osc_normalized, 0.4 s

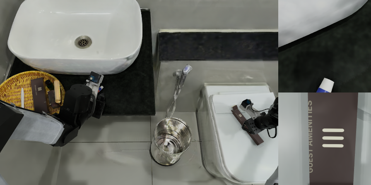R 371 -527 -285, 21 15 -97, 47 -88 -4, 42. L 375 138 15, 79 -21 -58, -35 -93 -14, 35. Camera 0 -2 701, 49 -1 -87, 0 -100 1

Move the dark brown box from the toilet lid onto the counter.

[-0.003, 0.000, 0.000, 0.000, 0.000, 0.000, 0.14, -0.001, -0.002, -0.003, 0.000, 0.000, 0.000, 0.26]
